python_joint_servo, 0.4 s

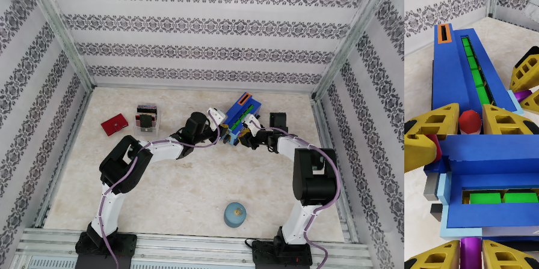R joints 3 109 62 -4 -40 -36, 434 -174 79, 44 66 -60, 82 -57 -3, 16. L joints -39 124 78 26 10 3, 454 -93 124, 62 -70 -35, -75 -66 -1, 17. Camera -121 -27 954, 53 2 -85, 5 -100 1
right.servo_j([0.054, 1.899, 1.075, -0.074, -0.702, -0.631])
right.gripper.move(0.016)
left.servo_j([-0.682, 2.157, 1.353, 0.455, 0.169, 0.061])
left.gripper.move(0.017)

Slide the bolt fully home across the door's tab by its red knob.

right.servo_j([0.056, 1.902, 1.076, -0.078, -0.679, -0.666])
right.gripper.move(0.034)
left.servo_j([-0.689, 2.158, 1.358, 0.447, 0.175, 0.056])
left.gripper.move(0.038)
